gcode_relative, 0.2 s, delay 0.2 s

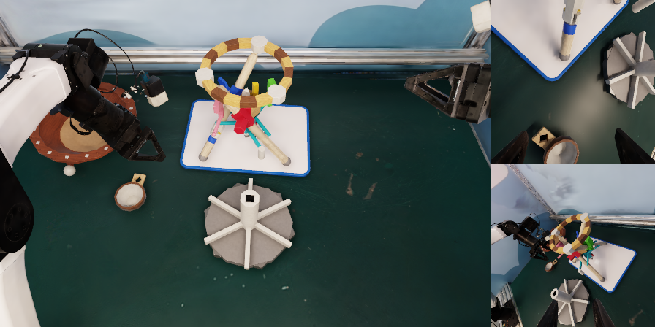R 370 -240 346, 57 74 -36, 56 -67 -49, 31. L 424 194 118, 1 -54 -84, -71 -60 37, 88. Camera 4 10 703, 54 -1 -84, -1 -100 1

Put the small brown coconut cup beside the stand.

T1 G91 G1 X0.0 Y0.0 Z0.0 A0.0 B0.0 C0.0 S32.2
T2 G91 G1 X-12.7 Y11.0 Z-6.5 A7.1 B0.4 C1.4 S87.9
